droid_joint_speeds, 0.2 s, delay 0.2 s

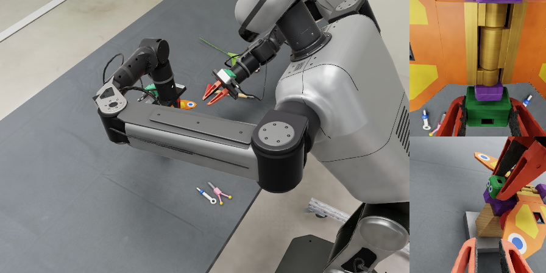R joints 4 119 -42 -82 -20 26, 334 -92 152, 38 85 -36, 90 -25 36, 17. L joints -32 174 -88 -1 86 -80, 390 5 138, -19 -5 -98, -6 -100 6, 28. Camera -115 694 983, 34 -58 -74, -86 -50 0

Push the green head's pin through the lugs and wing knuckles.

[0.00, 0.00, 0.00, 0.00, 0.00, 0.00, 0.83, 0.00, 0.01, -0.06, -0.01, 0.00, 0.05, 1.00]
